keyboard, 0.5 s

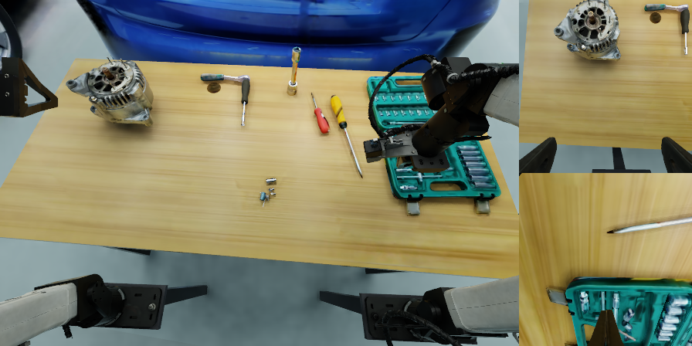R 319 496 242, 1 100 0, 0 0 100, 1. L -351 260 235, 1 89 46, 100 1 -4, 94. Camera 575, -1 91 41, 100 2 0

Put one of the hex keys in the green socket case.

R> d67 f2 w18 e5 x1
